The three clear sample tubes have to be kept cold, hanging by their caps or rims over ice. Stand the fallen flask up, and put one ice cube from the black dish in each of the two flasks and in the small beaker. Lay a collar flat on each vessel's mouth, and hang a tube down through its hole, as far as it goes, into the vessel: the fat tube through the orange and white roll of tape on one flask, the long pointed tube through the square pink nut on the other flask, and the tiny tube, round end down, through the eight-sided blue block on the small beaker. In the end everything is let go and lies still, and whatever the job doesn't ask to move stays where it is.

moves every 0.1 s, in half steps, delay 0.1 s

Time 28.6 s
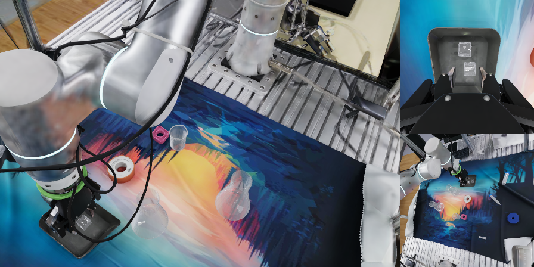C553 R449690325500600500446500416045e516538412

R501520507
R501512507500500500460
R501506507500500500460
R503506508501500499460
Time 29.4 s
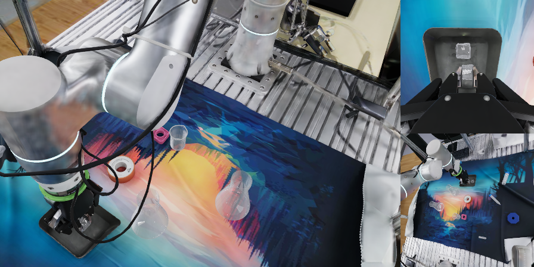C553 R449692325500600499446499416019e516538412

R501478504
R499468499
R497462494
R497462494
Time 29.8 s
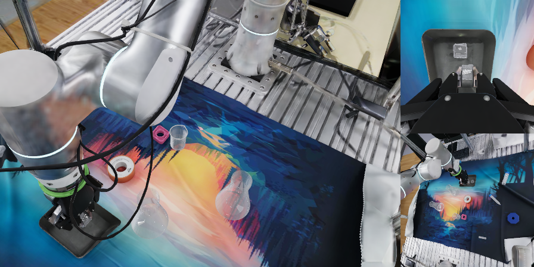C553 R450688326501600501446501416019e516537413

R497464494
R497468494
R497480494
R499490496
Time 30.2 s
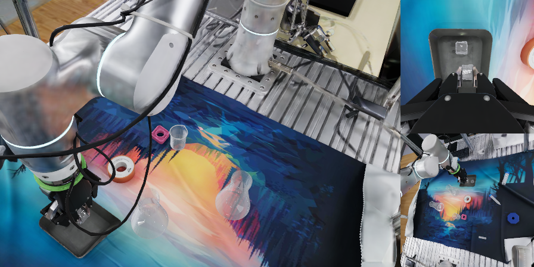C553 R450683326501600500446500416019e517535415

R500496497
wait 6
R523476497500496500490e514482508
R576418494500482500490e550444532
R643354492499464501490e587404566
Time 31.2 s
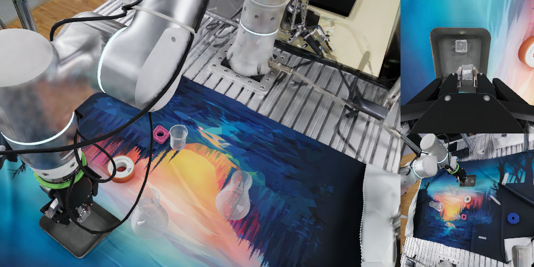C553 R454678327501600501449502414019e521529419

R685320497496456501490e606386598
R680332514497458500490e597398609
R626390526500470500490e566434584
R557454516499488501490e529470542
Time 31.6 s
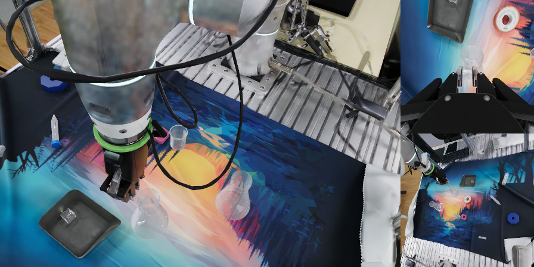C553 R482650327500600500472500404019e535515431

R516494513
R504508510
R501506504
hold
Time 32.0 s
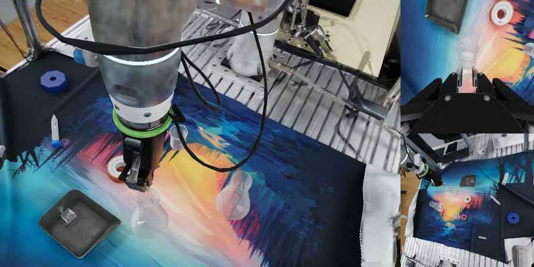C553 R487647329500600500475500403019e538512436

hold
R501514501
R500526500
R500534503
R501538507
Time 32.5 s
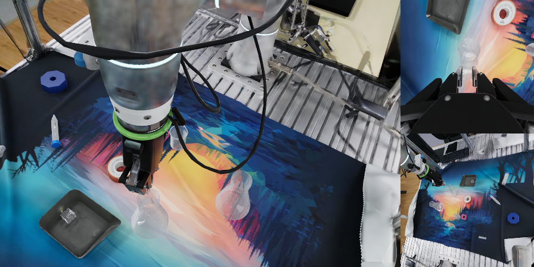C553 R486650328500600499475499403019e538512435

R500526506
R500526506
R499530501
R500536506
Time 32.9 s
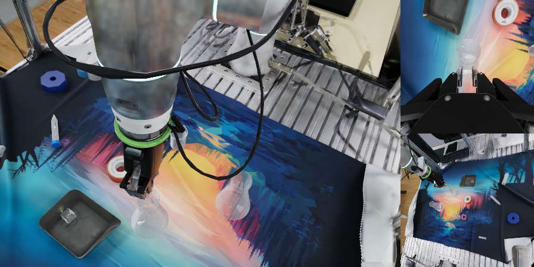C553 R486654328500600499475499403019e537513434

R500540508
R500526506
R500526506
R500528503
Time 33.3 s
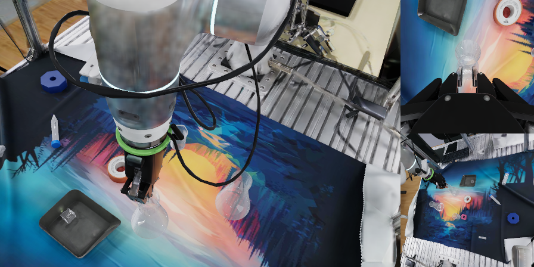C553 R486659328500600499475499403019e536514432

R501524504
R501518507
R500508503501498499514
R500506500501498499512
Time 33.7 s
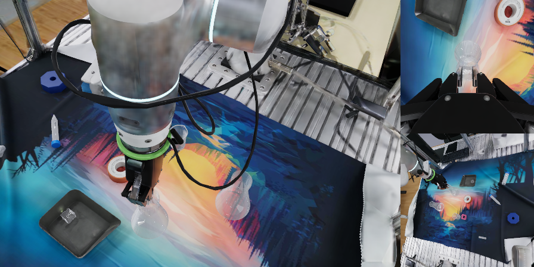C553 R486662329500600499475499403019e536515431

R500506500500500500512
R497504500500500500505
R500498503501500499513
R500490503501500499514
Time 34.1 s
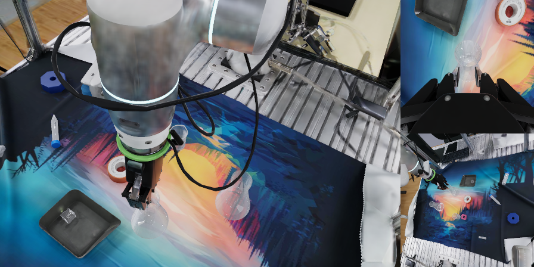C553 R487662329500600500475500403031e536515431

R497478497500500500513
R499470496
R497464494
R497462494
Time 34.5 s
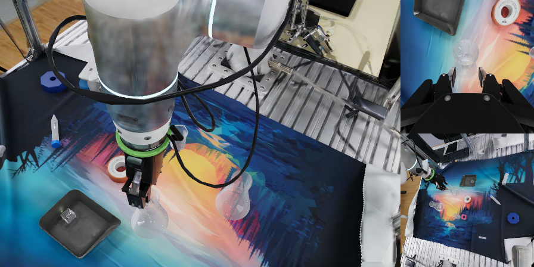C553 R487658330501600501475501403045e536514432

R497474494
R497474494
R500472497
R499466496
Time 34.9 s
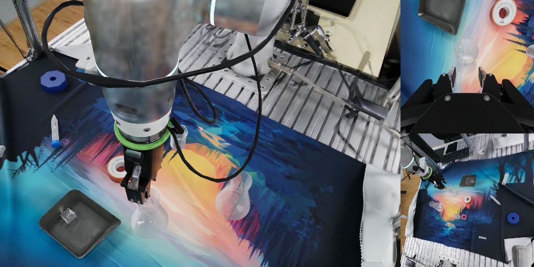C553 R487653330501600501475501403045e537513434

R499464493
R497474494
R497486494
R499496499
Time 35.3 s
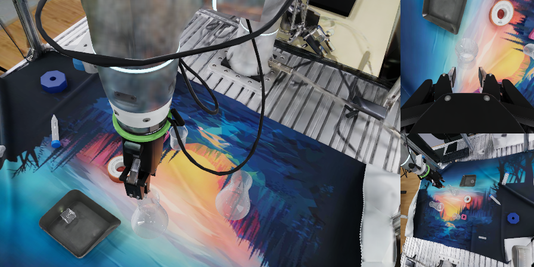C553 R487649329501600500475500403045e537512435

hold
hold
R479512493499504501500e491508489
R426550484499516501500e467532456
R361602482500528500500e431566421
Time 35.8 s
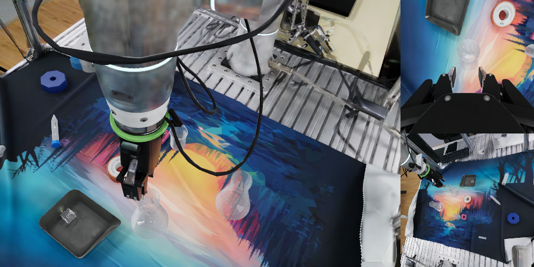C553 R484650327500600499473499404045e535514433

R310650496504538499500e400598402
R294670516504540499500e387616409
R316660527501534499500e396612432
R376614527501524499500e426582461
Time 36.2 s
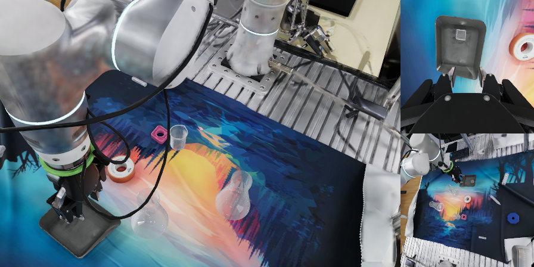C553 R447679328500600499450500413045e519530419

R444556515500512500500e464540482
R484514496
R500498492
R503500494
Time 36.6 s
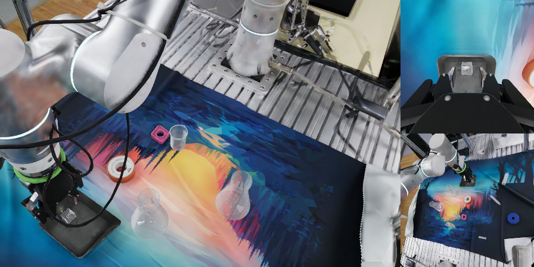C553 R439686330500600500445500416045e512537415

R504500496
R504500496
R503500497
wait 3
R501512499
R500524500
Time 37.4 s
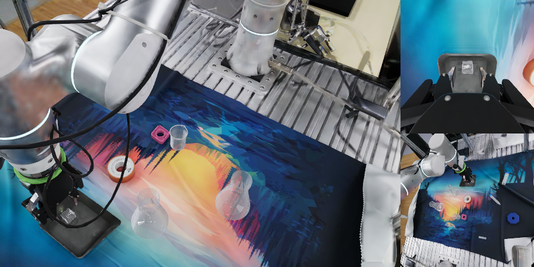C553 R439686329500600499445499416045e512538415

R501534504
R503538508
R503532508
R503524506
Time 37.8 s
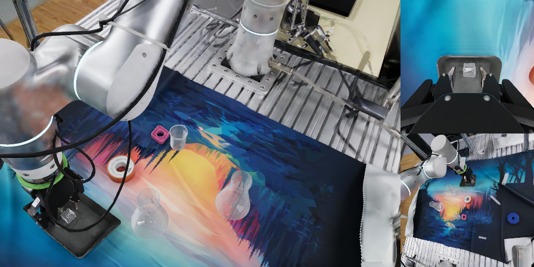C553 R439691329500600499445499416045e512540413

R501518504
R500510506503500500460
R500504506503500500460
R497502503500500500460
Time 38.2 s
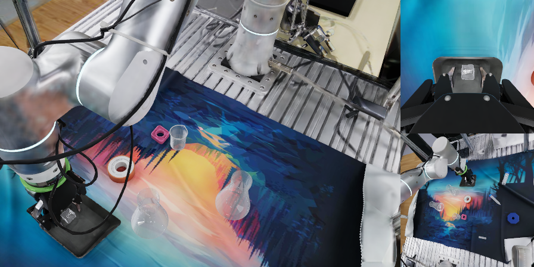C553 R440692329500600500445500416026e511541413

R494502503500500500474
R496502504500500500482
R496502507501500501482
R497490506500500500482
